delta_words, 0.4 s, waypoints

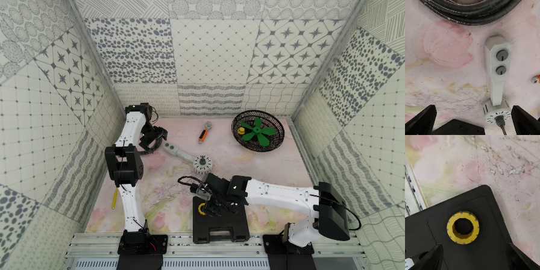R 32 764 246, -35 93 11, 34 1 94, 73. L -225 741 533, 21 98 2, 62 -15 77, 91. Camera 875, 1 78 63, 100 -1 0

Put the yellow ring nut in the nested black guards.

R left 5 up 10 near 12 tipaway 1 tipleft 1 open 1 L right 0 tipaway 0 open 1
